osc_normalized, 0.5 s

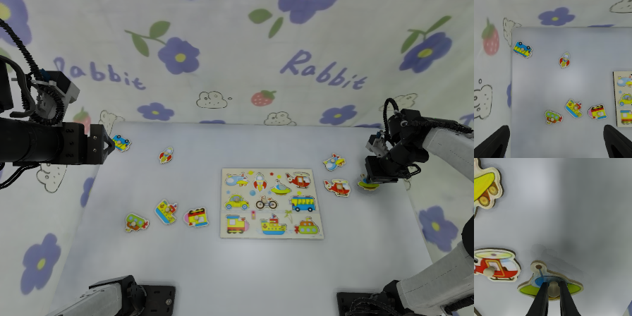R 335 -355 50, -4 1 -100, -1 -100 -1, 12. L 277 353 311, 50 0 -87, 0 -100 0, 94. Camera 56 50 678, 48 1 -88, 3 -100 0

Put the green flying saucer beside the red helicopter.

[-0.001, -0.028, -0.095, -0.001, 0.006, -0.001, 1.00, 0.000, 0.000, 0.000, 0.000, 0.000, 0.000, -1.00]
